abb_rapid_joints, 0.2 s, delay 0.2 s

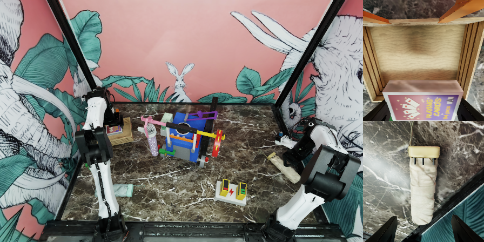R joints -28 105 81 -66 0 -64, 294 -464 90, -1 0 -100, 57 -82 -1, 71. L joints 10 138 133 -81 0 -2, 472 413 95, 7 1 -100, 26 -97 0, 81. Camera -122 55 888, 63 0 -77, 0 -100 1
T_ROB_R: MoveAbsJ [-27.6,104.7,80.8,-66.2,0.1,-63.8], vmax, fine, tool0;
T_ROB_R: g_MoveTo 71.0;
T_ROB_L: MoveAbsJ [9.7,137.6,133.4,-80.9,0.3,-1.6], vmax, fine, tool0;
T_ROB_L: g_MoveTo 81.0;

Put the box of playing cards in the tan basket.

T_ROB_R: g_MoveTo 71.6;
T_ROB_L: MoveAbsJ [10.1,138.0,133.5,-80.1,-0.1,-1.6], vmax, fine, tool0;
T_ROB_L: g_MoveTo 70.5;
